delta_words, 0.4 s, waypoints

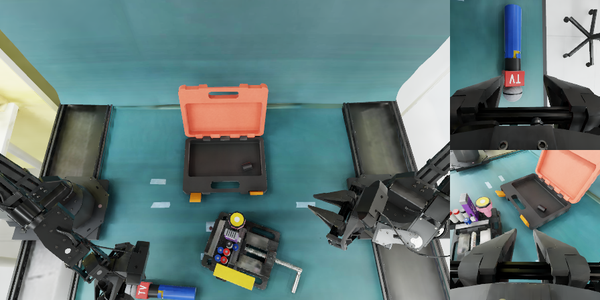R 207 675 173, -76 44 48, 54 0 84, 24. L -228 778 -18, 38 86 -34, -4 -35 -94, 61. Camera 873, -2 91 42, 100 2 0

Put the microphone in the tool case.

R close 1 L left 20 down 26 tipaway 22 cw 4 tipleft 8 open 1
